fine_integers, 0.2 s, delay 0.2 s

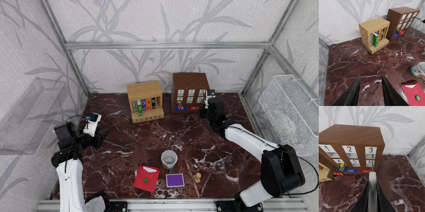R 461 -201 198, 89 -3 -45, 0 -100 6, 15. L 288 316 231, 78 -37 -50, -42 -91 1, 44. Camera -119 59 889, 64 0 -77, -1 -100 0
46117,-20073,19782,26268,428,16246,1547,28784,31642,23055,24823,-5468,14292,4433

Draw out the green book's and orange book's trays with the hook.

46092,-20089,19505,24487,2215,15120,0,28784,31638,23067,24814,-5469,14321,4474
